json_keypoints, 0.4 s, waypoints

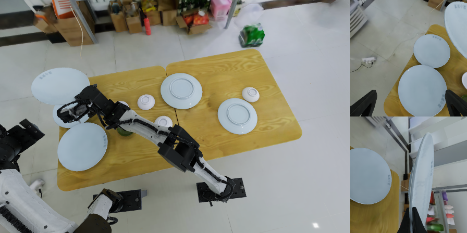R 409 329 210, 50 82 -28, 46 2 89, 3. L 237 446 294, 55 41 -73, 60 -80 0, 94. Camera 48 -29 802, 37 -4 -93, -11 -99 0
{"right": {"points": [348.9, 231.1, 243.9, 403.9, 328.8, 199.6, 414.8, 329.3, 220.5]}, "left": {"points": [171.3, 396.3, 381.7, 271.2, 399.9, 294.1, 203.1, 491.4, 294.5]}}

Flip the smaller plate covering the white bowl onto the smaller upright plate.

{"right": {"points": [350.5, 260.8, 179.6, 405.2, 351.6, 122.3, 413.2, 355.7, 140.1]}, "left": {"points": [170.9, 397.0, 382.3, 270.6, 400.3, 294.5, 202.4, 491.7, 294.6]}}
